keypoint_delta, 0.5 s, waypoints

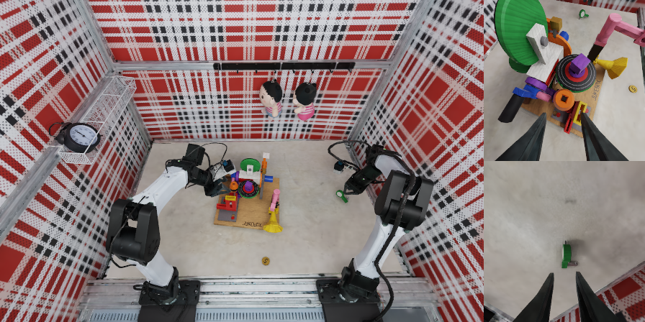R 467 805 505, -17 98 9, 72 7 69, 33. L -64 712 469, 68 70 19, 27 0 -96, 52. Camera 880, 0 77 64, 100 0 0

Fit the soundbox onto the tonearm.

R512506506492495478502505479 L500500500499499504502499496
